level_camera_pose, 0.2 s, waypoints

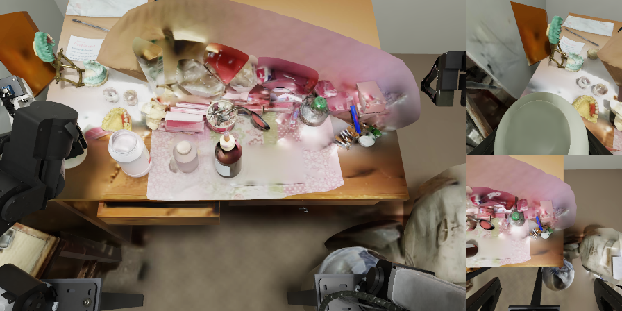R 330 396 275, 1 87 49, 100 -1 0, 93. L -314 550 282, -38 56 74, 90 5 42, 71. Camera 720, 3 92 39, 100 -3 0
R582599319501587549600499500093 L422637321462556574590505542071

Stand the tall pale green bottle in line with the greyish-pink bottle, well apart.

L417641319457550575587501549030
